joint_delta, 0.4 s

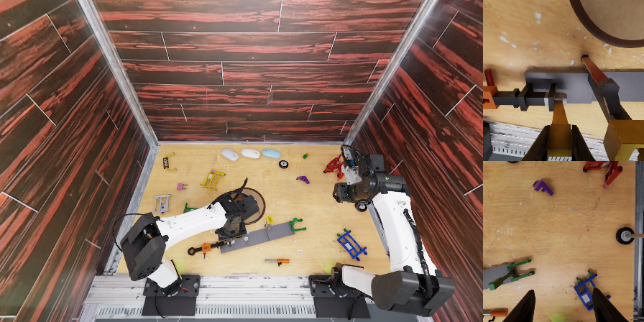R joints -7 71 73 -70 -3 -7, 266 -330 231, 39 0 -92, -1 -100 0, 60. L joints -55 90 64 -63 0 -70, 152 87 100, 0 -1 -100, 25 -97 1, 19. Camera -114 51 911, 62 0 -78, 0 -100 0

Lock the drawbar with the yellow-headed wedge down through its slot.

R500500500500500500501 L503511481526497498487
